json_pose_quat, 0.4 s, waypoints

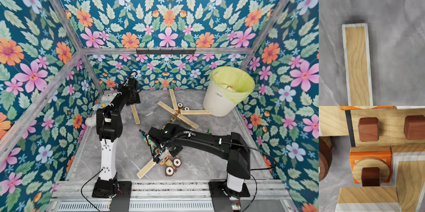R 189 -20 110, 16 -20 -97, 75 66 -2, 31. L 543 254 95, 38 7 -92, 27 -96 3, 56. Camera -46 62 799, 62 0 -78, 0 -100 0
{"right": {"position": [0.189, -0.020, 0.110], "rotation": [0.114, 0.410, 0.903, -0.060], "gripper": 0.031}, "left": {"position": [0.543, 0.254, 0.095], "rotation": [0.010, -0.971, -0.135, -0.197], "gripper": 0.056}}

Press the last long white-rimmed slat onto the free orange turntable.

{"right": {"position": [0.186, -0.019, 0.105], "rotation": [0.115, 0.410, 0.903, -0.061], "gripper": 0.000}, "left": {"position": [0.558, 0.269, 0.079], "rotation": [0.036, -0.965, -0.159, -0.207]}}
